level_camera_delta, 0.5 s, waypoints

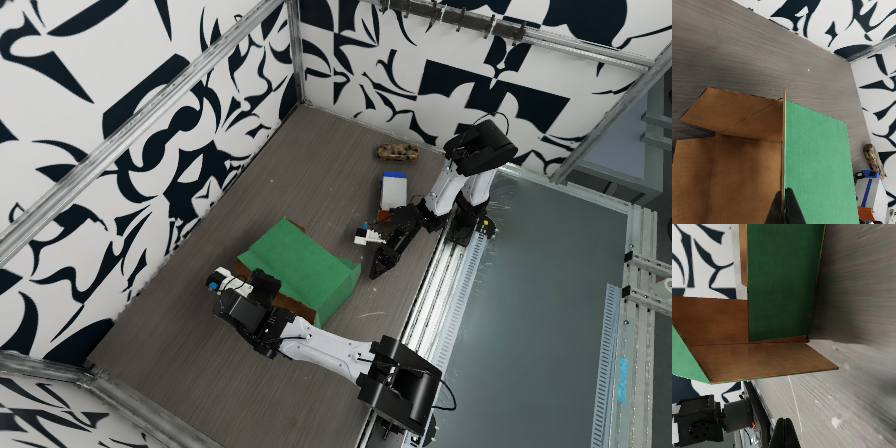R 109 895 352, -60 39 -70, 19 92 35, 0. L -183 766 305, -19 50 85, 47 -71 52, 3. Camera 944, 0 87 50, 100 0 0

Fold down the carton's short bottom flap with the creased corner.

R490500490499499501500 L500502500499500499497
